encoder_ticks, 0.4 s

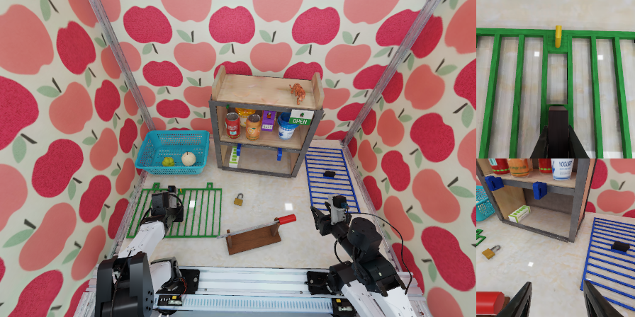R joints 21 16 26 -29 0 0, 215 -236 204, 90 28 -34, 29 -96 0, 54. L joints 10 66 22 -11 5 7, 266 341 29, 57 2 -82, 3 -100 0, 17. Camera -94 55 867, 62 1 -78, 2 -100 0
2282,2225,2339,1715,2048,2048,54,2167,2795,2296,1922,2105,2124,17

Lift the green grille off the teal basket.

2286,2232,2339,1726,2064,2050,55,2168,2810,2290,1927,2105,2125,42
